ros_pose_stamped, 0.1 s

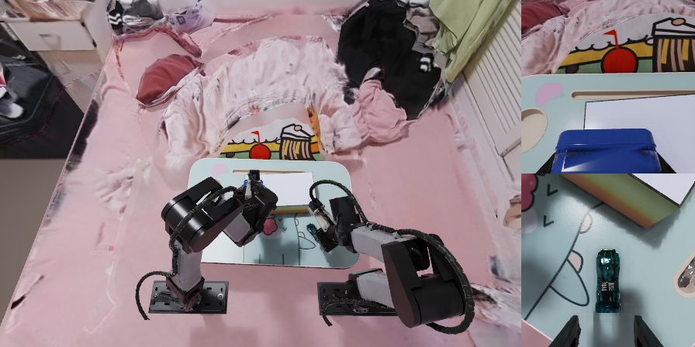R 196 -160 67, 31 22 -92, 56 -83 -1, 46. L 335 62 108, 87 5 -49, 2 -100 -7, 64. Camera -112 13 995, 49 2 -87, 1 -100 -2
right_pose: {position: {x: 0.1962, y: -0.1599, z: 0.0672}, orientation: {x: -0.937, y: -0.288, z: -0.186, w: 0.061}}
right_gripper: {position: 0.0456}
left_pose: {position: {x: 0.3351, y: 0.0621, z: 0.1082}, orientation: {x: -0.863, y: 0.010, z: -0.503, w: 0.035}}
left_gripper: {position: 0.0637}

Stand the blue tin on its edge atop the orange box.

right_pose: {position: {x: 0.1963, y: -0.1597, z: 0.0673}, orientation: {x: -0.937, y: -0.288, z: -0.187, w: 0.061}}
right_gripper: {position: 0.0452}
left_pose: {position: {x: 0.3426, y: 0.0526, z: 0.1234}, orientation: {x: -0.849, y: -0.008, z: -0.529, w: 0.015}}
left_gripper: {position: 0.0584}
